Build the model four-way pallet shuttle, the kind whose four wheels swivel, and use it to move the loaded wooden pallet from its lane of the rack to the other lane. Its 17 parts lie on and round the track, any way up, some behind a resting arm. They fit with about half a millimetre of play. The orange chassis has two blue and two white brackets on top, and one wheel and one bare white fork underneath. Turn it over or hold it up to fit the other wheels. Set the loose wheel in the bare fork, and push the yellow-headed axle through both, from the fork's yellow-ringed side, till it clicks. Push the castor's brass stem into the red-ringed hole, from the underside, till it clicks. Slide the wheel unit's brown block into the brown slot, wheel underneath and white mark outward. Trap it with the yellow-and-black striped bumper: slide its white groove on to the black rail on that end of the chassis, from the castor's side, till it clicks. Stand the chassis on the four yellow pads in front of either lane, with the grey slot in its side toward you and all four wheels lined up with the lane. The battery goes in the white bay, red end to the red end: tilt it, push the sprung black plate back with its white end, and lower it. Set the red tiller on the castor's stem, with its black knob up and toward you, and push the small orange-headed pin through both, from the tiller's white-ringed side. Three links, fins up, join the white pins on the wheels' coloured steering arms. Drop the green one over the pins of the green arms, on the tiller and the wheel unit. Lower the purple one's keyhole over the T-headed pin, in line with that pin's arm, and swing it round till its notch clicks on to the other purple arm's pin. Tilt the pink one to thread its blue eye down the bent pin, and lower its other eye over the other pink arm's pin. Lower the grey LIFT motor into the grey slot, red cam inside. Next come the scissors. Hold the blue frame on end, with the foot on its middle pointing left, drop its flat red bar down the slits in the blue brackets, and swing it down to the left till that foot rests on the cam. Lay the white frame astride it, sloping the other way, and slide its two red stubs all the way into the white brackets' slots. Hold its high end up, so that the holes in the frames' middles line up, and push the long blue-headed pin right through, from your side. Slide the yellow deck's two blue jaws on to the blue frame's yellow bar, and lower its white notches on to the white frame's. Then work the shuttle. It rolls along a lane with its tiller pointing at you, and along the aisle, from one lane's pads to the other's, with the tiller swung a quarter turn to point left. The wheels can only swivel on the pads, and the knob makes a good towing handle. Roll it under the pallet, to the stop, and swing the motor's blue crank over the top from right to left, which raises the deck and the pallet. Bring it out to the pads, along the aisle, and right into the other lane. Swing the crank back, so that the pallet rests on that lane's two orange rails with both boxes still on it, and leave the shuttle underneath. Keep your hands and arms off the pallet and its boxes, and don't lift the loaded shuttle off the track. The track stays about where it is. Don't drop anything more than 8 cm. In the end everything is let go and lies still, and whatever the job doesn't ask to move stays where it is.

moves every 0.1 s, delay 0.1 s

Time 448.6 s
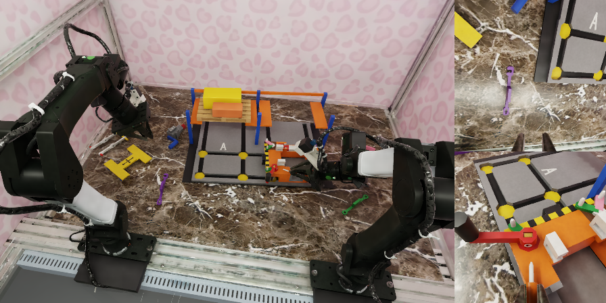C547 R551668383425553539545499589009 L446638392532593516594466507015

L471497513519510517500
L475497512517509515500
L477497513515507514500
L477497512514506513500
